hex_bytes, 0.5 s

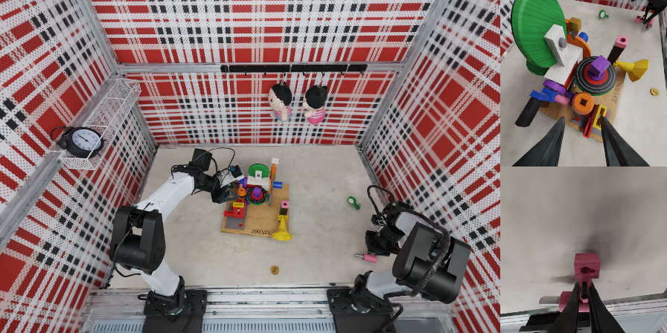R 461 850 286, -1 100 -7, 97 0 -24, 13. L -64 712 469, 68 70 19, 27 0 -96, 52. Camera 880, 0 77 64, 100 0 0

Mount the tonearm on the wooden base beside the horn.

8486216A37C3AF6521FFF800800800800800800729
